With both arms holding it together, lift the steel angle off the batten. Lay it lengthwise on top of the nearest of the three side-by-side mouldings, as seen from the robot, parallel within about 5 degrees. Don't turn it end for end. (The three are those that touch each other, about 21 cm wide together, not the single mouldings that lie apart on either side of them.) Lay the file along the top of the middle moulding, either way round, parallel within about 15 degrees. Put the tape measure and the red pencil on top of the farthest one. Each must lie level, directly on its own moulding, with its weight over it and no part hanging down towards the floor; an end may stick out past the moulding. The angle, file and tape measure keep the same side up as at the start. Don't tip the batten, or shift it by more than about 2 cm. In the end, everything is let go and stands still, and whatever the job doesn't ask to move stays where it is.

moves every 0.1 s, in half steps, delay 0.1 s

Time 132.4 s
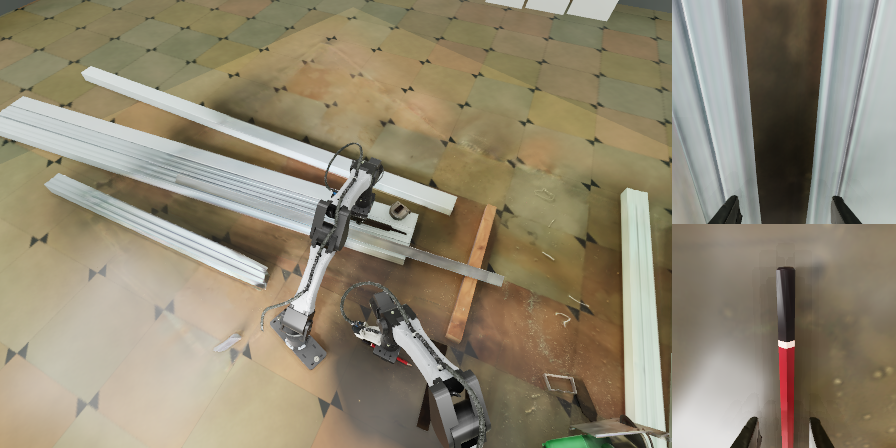C554 R542771329506600499543499590030 L523762449497600503532498595053

R551402472503510503500 L507404437506520497500
R539428480504508502500 L510430455506516497500
R519466488 L511466479501512499500
R510484491 L506494486497508500500
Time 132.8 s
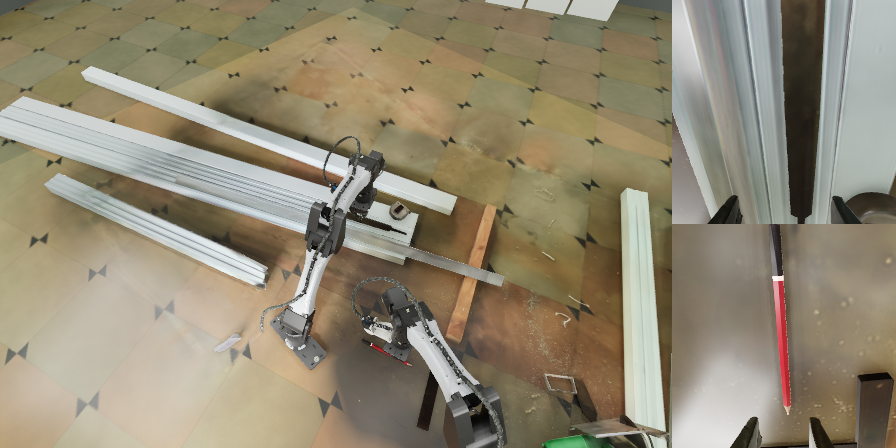C554 R548759327505600500547497588030 L523749443500600508536493593053

R507486493 L505498487496506501500
R506484495 L506498492497506500500
R506486497 L506498492
R504486499 L506498495
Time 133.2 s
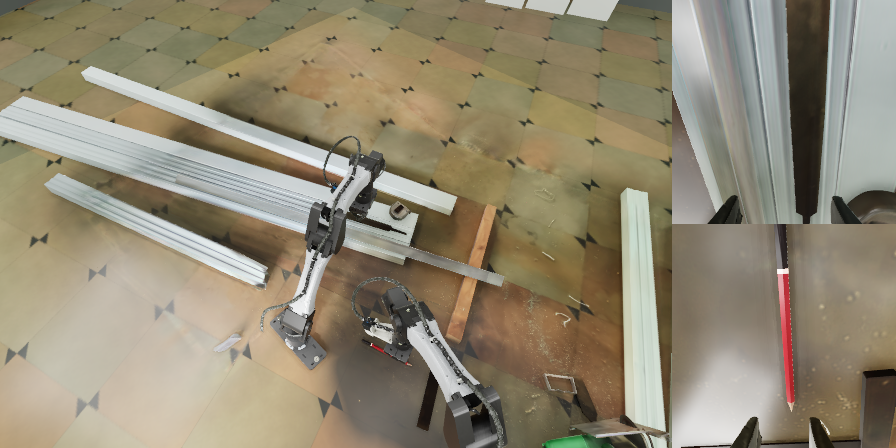C554 R548759326505600499547499588030 L523749442499600506537495593053

R503486500 L507498496
R501490501 L504496499
R501496501 L503498500
hold
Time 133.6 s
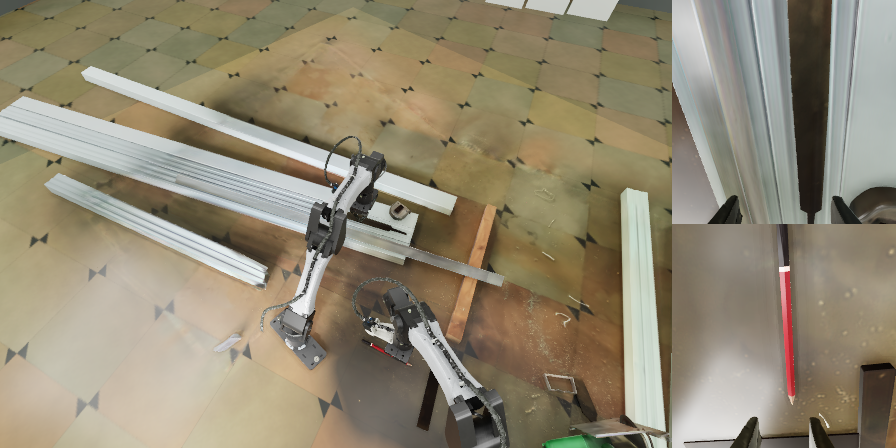C554 R548757325505600500547498588030 L523749441499600506539495592053

L501498501
L500496503
L500496503
L500498503
L500498503
hold
R519486491503510503500 L504488478499516501500
R536470480503520506500 L508476455496532504500
R548460475504528507500 L510472437494548505500
R546452479508532509500 L509468427494556505500
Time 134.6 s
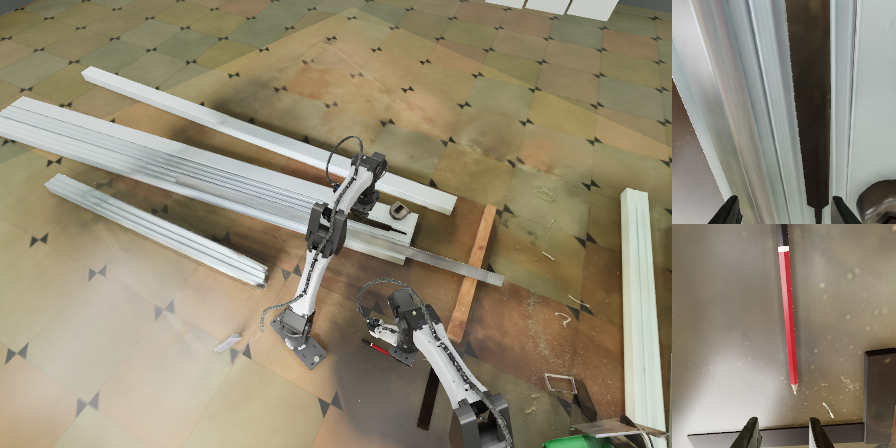C554 R552755323505600500551498586030 L525748439499600504546497589053

R538458476507532510500 L505472425496558504500
R535466473504532510500 L502480428497558503500
R535470473504534510500 L502490431499560501500
R536468475504534510500 L505494438500560500500
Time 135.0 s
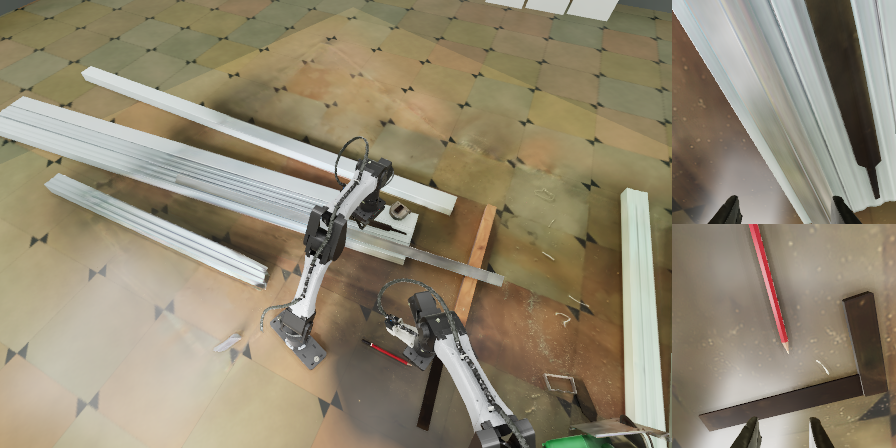C554 R560748320502600504564496576030 L526745427497600501569501572053

R536466475505536509505 L511498444503562497500
R535466476505534509505 L514500447504562496500
R534468475505534509508 L512502445504562496500
R535468473504534507506 L514502447506560495500
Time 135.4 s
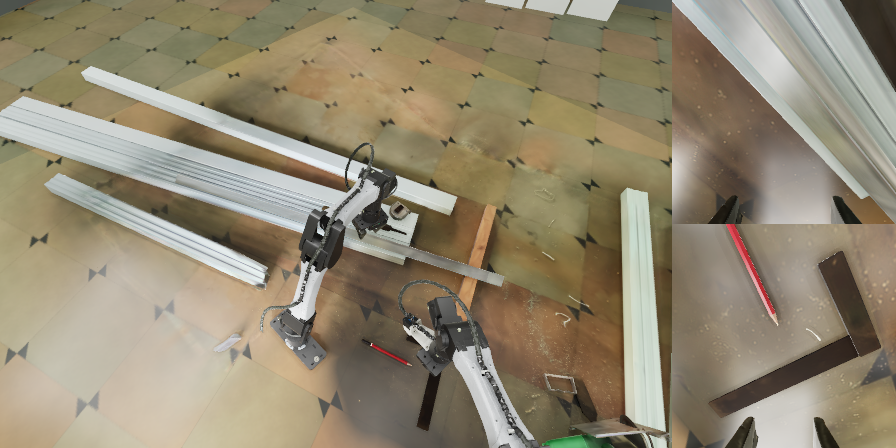C554 R567742316500600508577495564035 L527746417497600499587503549053

R536468475504536507509 L513502450506560495500
R536468475505534509506 L513504450506560495500
R538470476505534509509 L513504450506560495495
R536470475507534507506 L512506448506560495495
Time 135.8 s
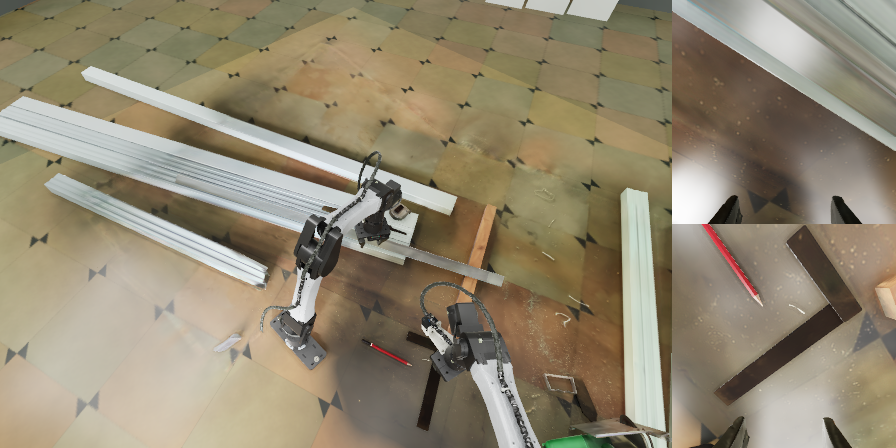C554 R574737312499599512587495550046 L529747407497600500598503521052

R538470476507534507508 L514506447506560495495
R536472475505534506506 L515506448506560495500
R539472478505534506509 L515506448504560496500
R539474478505534506506 L512508448504560496500
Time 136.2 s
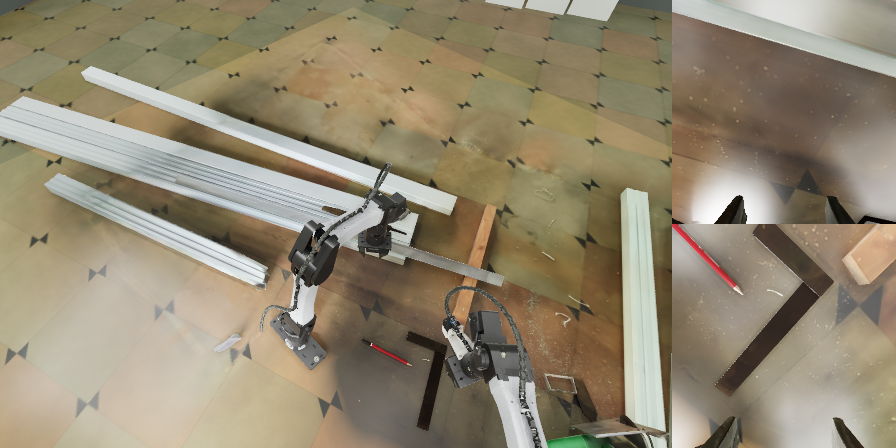C554 R581731307500599516594495534056 L531748397498600500600502491047

R541476476507534505508 L512508448503560494500
R541476476507534505506 L511508447503560494500
R541476476508532503508 L512506448505560493495
R543476476508532503506 L512508445503560494495
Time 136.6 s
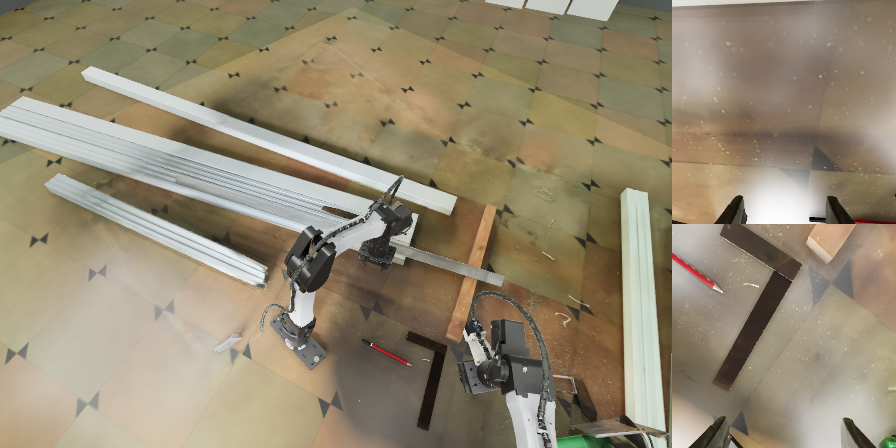C554 R588727303502598520598495517066 L533750388498600500592502462046

R545478478508532503508 L512508445503558494500
R545478478508534503506 L514510447503558494500
R545480478508532503509 L511512447503558494500
R546480479510532502506 L511510447503558494500
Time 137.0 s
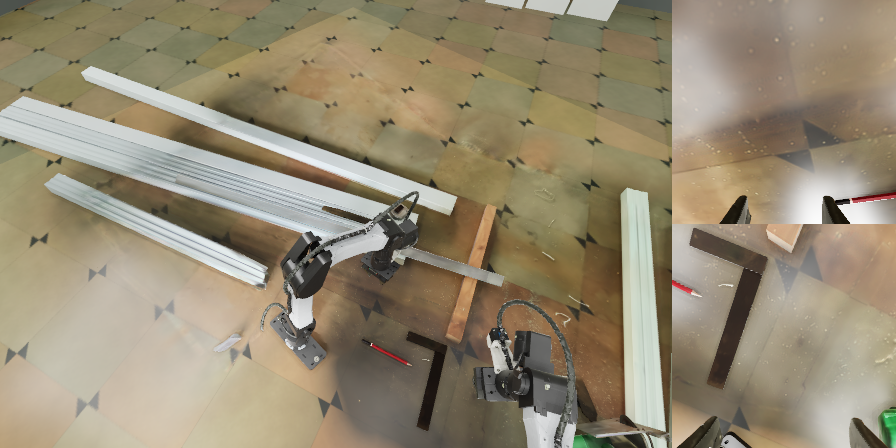C554 R596723298505597523600495499076 L535751378499600500577501436043

R548478481510532502508 L511510447503558494500
R546478482511532500506 L514510447503558494500
R545476483510532499509 L511512447503558494494
R546474485511532498506 L511512447503558494494
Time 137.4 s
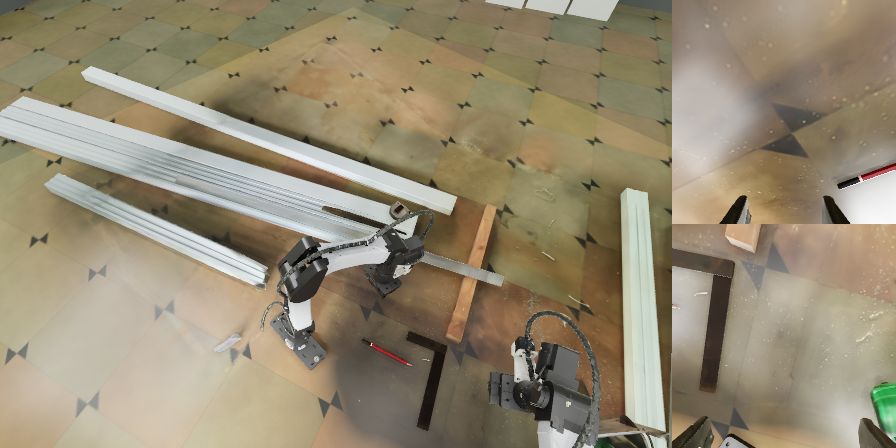C554 R604720293510596525598495482087 L536752368499600500555500416042

R549472485511532498505 L511512447503558494500
R554468485513532496500 L512510448503558494500
R554462485514532495500 L512510448503556494500
R554460485514532492500 L512512448503556494500
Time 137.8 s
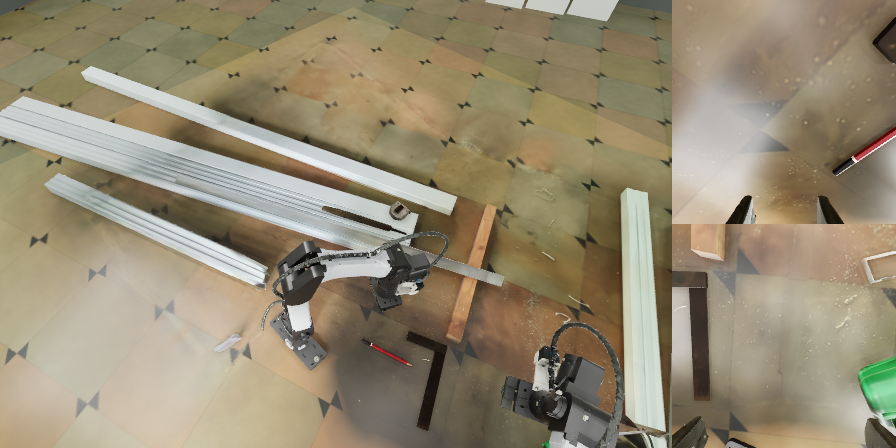C554 R611718289514596526594496465092 L538754358500600500527500404037

R554460485514532492500 L511512447503556494500
R556462484514532492500 L511512447503556494500
R559462484512532492500 L511514449503558494500
R557462485512532492500 L512516451503556494500
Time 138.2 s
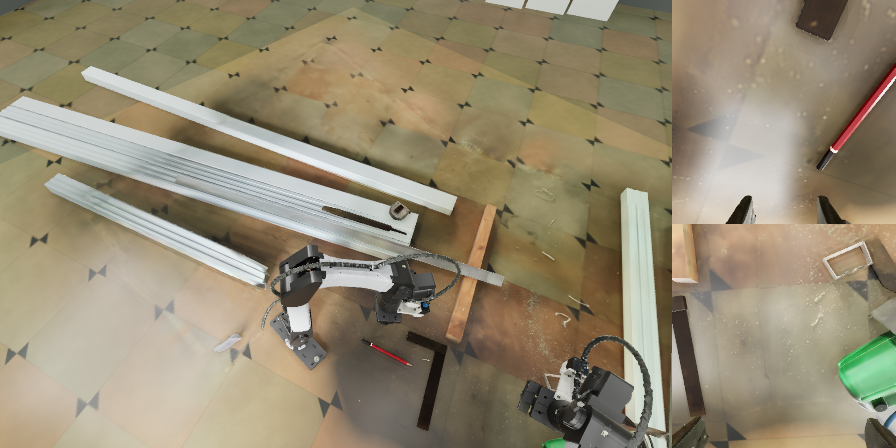C554 R618714284520594527587496450092 L539755348500600499498499400037

R562460484512532489500 L512522448503556494500
R564464481510532491500 L512526445503554494500
R553472489507524493500 L509524462503540494500
R548474494505516493500 L510528472502526496500
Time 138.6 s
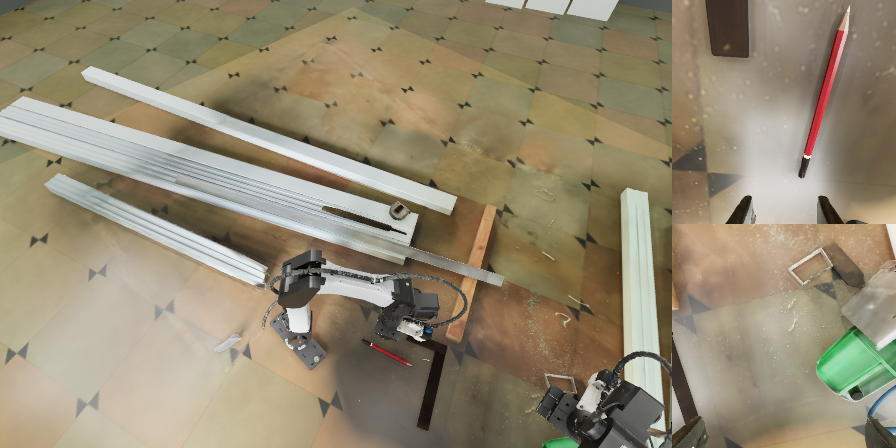C554 R626709280527592528577496437092 L540757338501600499470499405037

R545478496503508494500 L509532481503514497500
R544480495503506494500 L509534478503510497500
R541480497503502494500 L507534478501508499500
R534482501 L508530485
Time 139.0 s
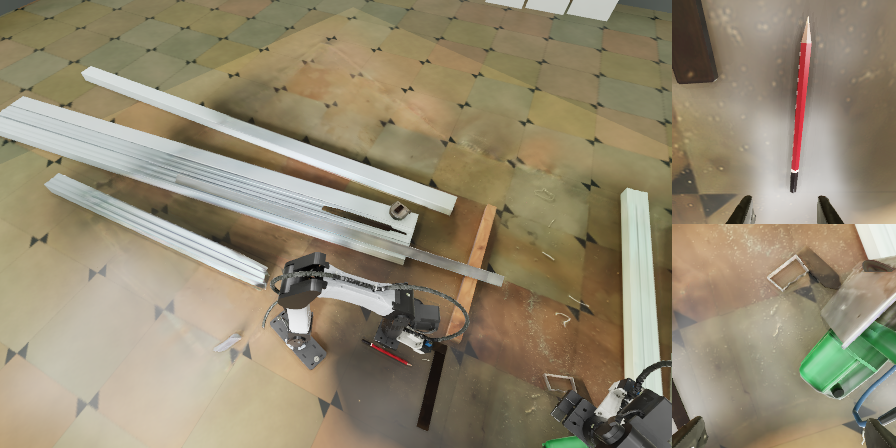C554 R631707277530592526572496431092 L541760333502600499461500408037

R529484505 L508526488
R528486507504498496500 L506526489501502499500
R527486508 L505526487
R528484507 L502526487
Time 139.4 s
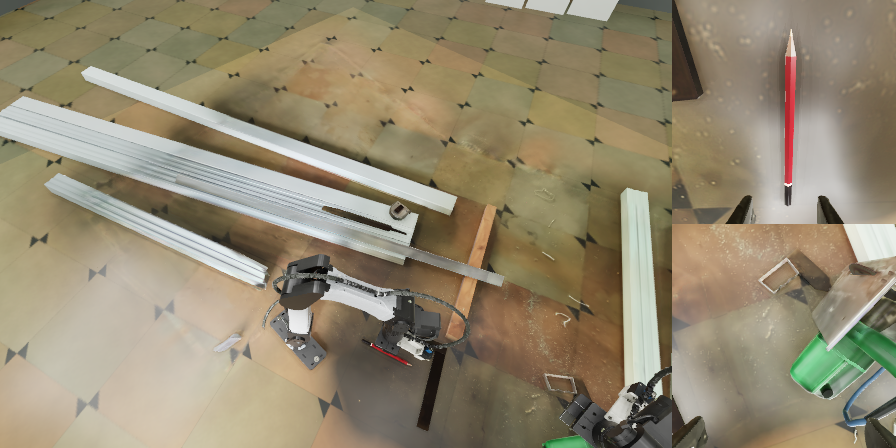C554 R634706275531592525571495430092 L542762331502600499458500409037

R525486510 L503522492
R521488511504496496500 L502518496
R515492513 L501516499
R515492513 L500516500
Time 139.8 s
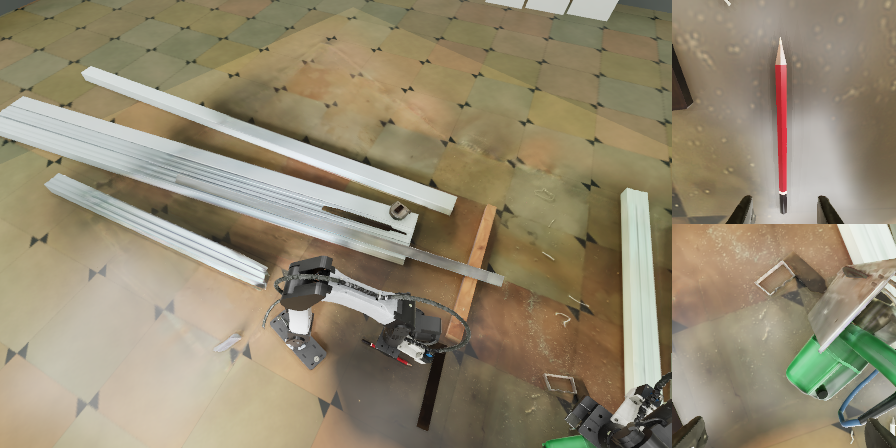C554 R635705274531591525571495430092 L542763329502600499457500410037

R515492513 L499516501
R515492513 L500512503
R514492512 L501508501
R512492510
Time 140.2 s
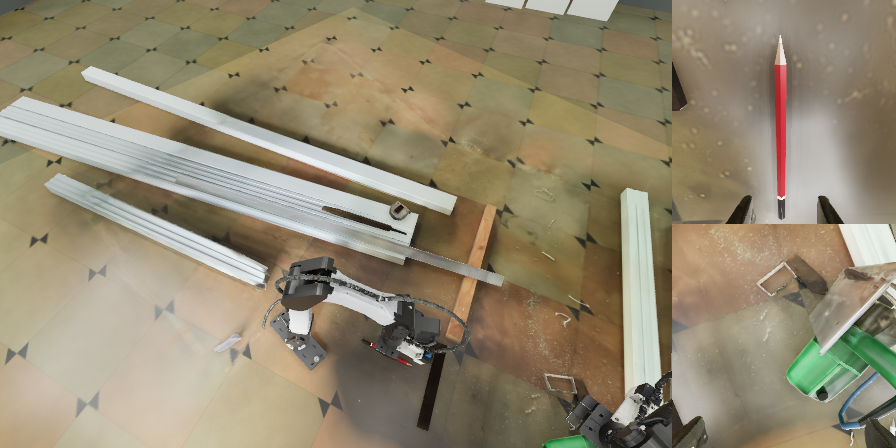C554 R636705275531591526572496431092 L542765329502600499458500409037

R510494507
R507496505
R504498502
hold
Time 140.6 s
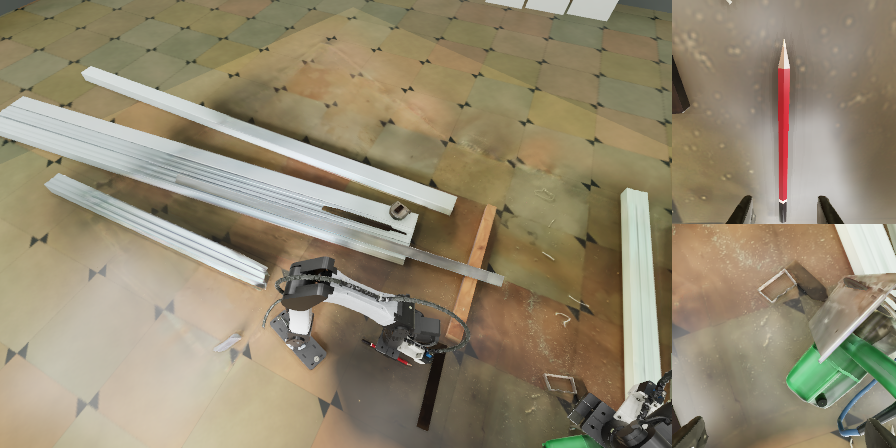C554 R637704276532591528572495431092 L542765329503600499459501409037

hold
hold
L496518501500502500500
L493536504
L494548505
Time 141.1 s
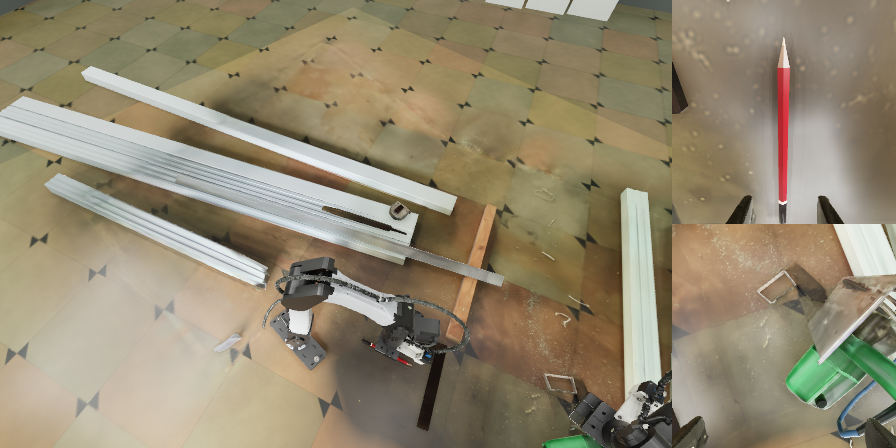C554 R637704276532590528572495431092 L542767329502600500458500409037

L501548504
L511540503
L515534502500502494500
L515524502500502494500
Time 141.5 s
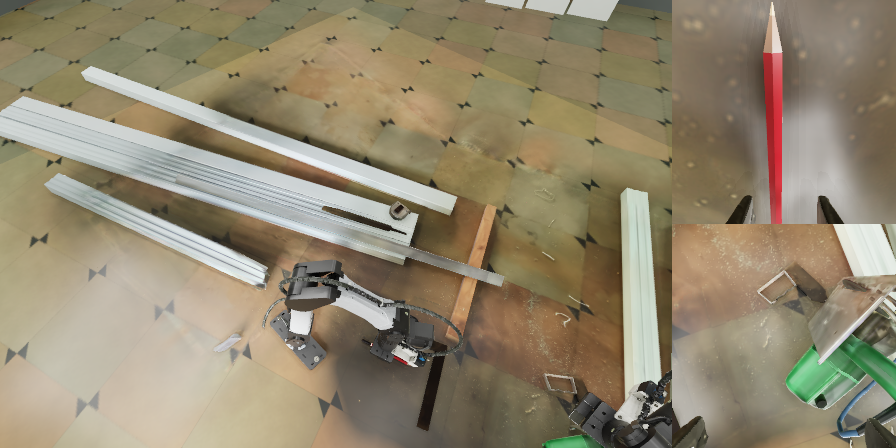C554 R637704276532590528572495431092 L539775329500600500458500409037

L515518502500502494500
L510510502
L507510502
L507510502
L507510502
L507510502
L507510502
L507510502
L507510502
L507510502500502497463
